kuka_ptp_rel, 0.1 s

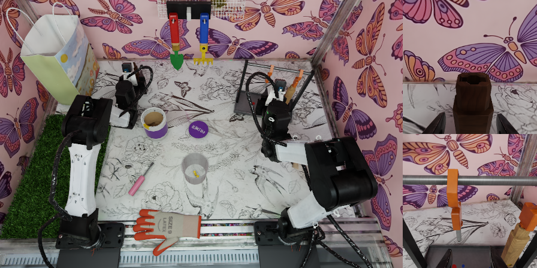R joints 12 94 32 53 24 2, 437 -284 169, 97 -21 -14, -21 -98 2, 36. L joints -10 144 77 61 -10 -1, 617 228 65, 100 2 -9, 2 -100 0, 51. Camera -93 -21 849, 47 -2 -88, -2 -100 2

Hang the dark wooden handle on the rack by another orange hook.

R: PTP_REL {A1 0.34, A2 0.26, A3 0.39, A4 0.03, A5 0.27, A6 -0.03}
R: GRIP(36.6)
L: GRIP(50.7)
